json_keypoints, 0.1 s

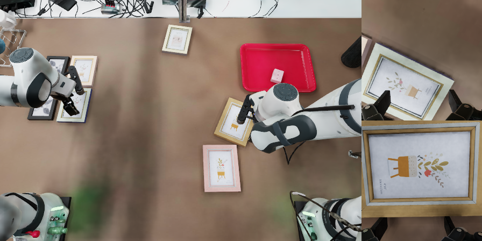R 344 -309 11, 0 0 -100, 92 -39 0, 89. L 433 477 69, 0 0 -100, -89 -45 0, 89. Camera 10 -22 973, 36 3 -93, 2 -100 -3
{"right": {"points": [344.0, -309.3, 130.6, 294.1, -288.0, 10.6, 394.0, -330.5, 10.6]}, "left": {"points": [433.5, 476.9, 188.6, 384.8, 452.1, 68.7, 482.2, 501.2, 68.6]}}

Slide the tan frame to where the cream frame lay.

{"right": {"points": [360.3, -284.0, 128.2, 308.2, -265.9, 8.5, 410.6, -303.4, 8.0]}, "left": {"points": [433.6, 477.0, 188.6, 384.8, 452.1, 68.7, 482.2, 501.1, 68.5]}}
